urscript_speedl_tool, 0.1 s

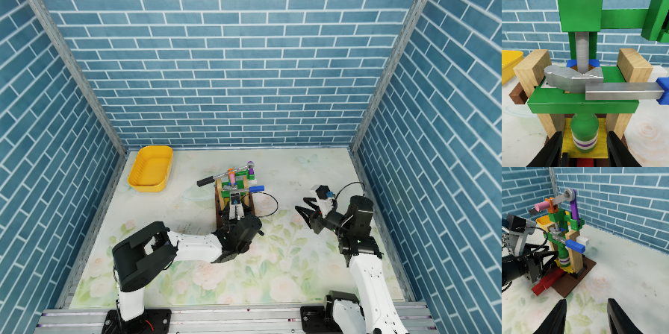R 166 687 413, -70 27 66, 69 3 72, 40. L -58 783 476, -14 23 96, 99 0 14, 44. Camera 914, 0 77 64, 100 0 0

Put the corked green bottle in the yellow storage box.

speedl(in_tool([0.000, -0.007, 0.000, 0.05, 0.01, 0.02]), a=5) # right
rq_move(140) # right
speedl(in_tool([-0.001, -0.005, 0.056, -0.01, 0.00, 0.02]), a=5) # left
rq_move(132) # left
